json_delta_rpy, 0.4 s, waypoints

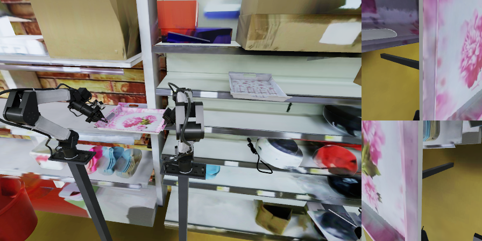R 155 -175 353, 13 62 -77, -3 -78 -63, 3. L 176 188 332, 21 -70 -68, -3 -70 71, 3. Camera -628 -389 855, 85 14 -50, 16 -99 0

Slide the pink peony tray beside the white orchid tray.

{"right": {"position": {"x": -1.8, "y": -10.7, "z": -15.7}, "rotation": {"roll": -5.0, "pitch": 1.8, "yaw": -1.5}, "grip": 0.29}, "left": {"position": {"x": -0.1, "y": -9.1, "z": 16.2}, "rotation": {"roll": -3.9, "pitch": -1.7, "yaw": -1.4}, "grip": 0.00}}
